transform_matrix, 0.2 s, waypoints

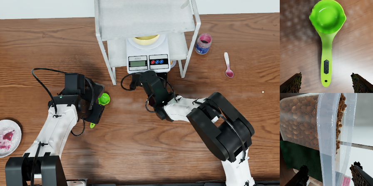R 463 -8 71, 90 -6 -42, 42 -1 91, 42. L 289 234 71, 23 -10 -97, -39 -92 0, 53. Camera 33 40 911, 36 3 -93, -1 -100 -3
right matrix: 0.062 0.423 0.904 0.463 0.998 -0.012 -0.063 -0.008 -0.015 0.906 -0.422 0.071; gripper: 0.042
left matrix: 0.890 -0.392 0.234 0.289 -0.380 -0.920 -0.098 0.234 0.254 -0.002 -0.967 0.071; gripper: 0.053

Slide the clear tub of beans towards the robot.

right matrix: 0.030 0.424 0.905 0.463 0.999 -0.026 -0.022 -0.002 0.014 0.905 -0.425 0.071
left matrix: 0.890 -0.396 0.227 0.289 -0.382 -0.918 -0.106 0.234 0.250 0.008 -0.968 0.071; gripper: 0.052
